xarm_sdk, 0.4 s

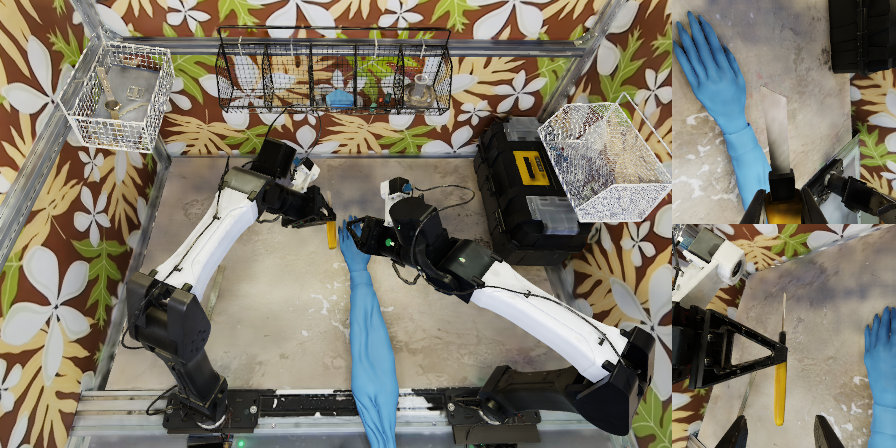R 295 -9 290, 63 57 -52, 21 -77 -60, 38. L 350 52 245, 15 -70 -70, -15 -72 68, 21. Camera -118 50 943, 54 -2 -84, -1 -100 1
right.set_servo_cartesian([294.6, -9.1, 289.6, -130.9, -37.5, -20.1])
right.set_gripper_position(351)
left.set_servo_cartesian([349.7, 52.2, 244.7, 136.0, -12.5, -0.3])
left.set_gripper_position(194)

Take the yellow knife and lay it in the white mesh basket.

right.set_gripper_position(360)
left.set_servo_cartesian([365.2, 36.3, 275.3, 132.1, -17.8, -0.2])
left.set_gripper_position(137)
